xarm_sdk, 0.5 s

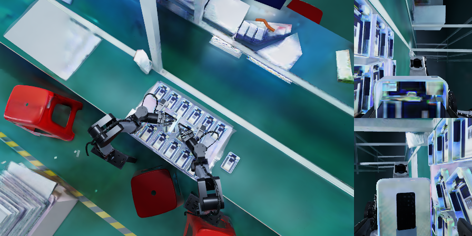R 319 18 113, 44 89 -13, -4 -12 -99, 92. L 333 64 120, 38 -92 -7, 2 -7 100, 67. Camera 113 -71 1317, 20 11 -97, 49 -87 0
right.set_servo_cartesian([318.8, 17.8, 113.1, -97.2, -0.8, -26.4])
right.set_gripper_position(839)
left.set_servo_cartesian([332.5, 64.5, 119.5, 94.0, -0.4, 22.6])
left.set_gripper_position(613)

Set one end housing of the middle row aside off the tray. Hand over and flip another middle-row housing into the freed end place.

right.set_servo_cartesian([312.5, 19.3, 124.6, -91.4, 0.8, -25.4])
right.set_gripper_position(849)
left.set_servo_cartesian([337.7, 64.2, 127.2, 90.6, 0.4, 24.6])
left.set_gripper_position(554)
